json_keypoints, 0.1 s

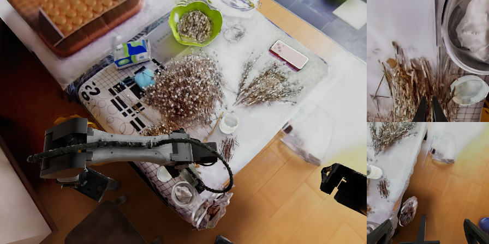R 280 -361 311, 47 -2 -88, -3 -100 1, 93. L 192 4 41, 0 1 -100, -89 45 0, 10. Camera 95 -54 786, 31 15 -94, 43 -90 0
{"right": {"points": [223.3, -358.7, 416.4, 281.5, -304.7, 310.2, 278.2, -417.8, 311.1]}, "left": {"points": [191.9, 2.8, 160.6, 179.1, 10.9, 40.6, 205.6, -2.5, 40.6]}}

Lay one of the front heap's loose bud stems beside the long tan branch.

{"right": {"points": [223.2, -358.7, 416.4, 281.4, -304.6, 310.1, 278.1, -417.7, 311.1]}, "left": {"points": [190.9, 3.1, 158.8, 181.0, 9.9, 39.0, 198.9, 0.9, 38.6]}}
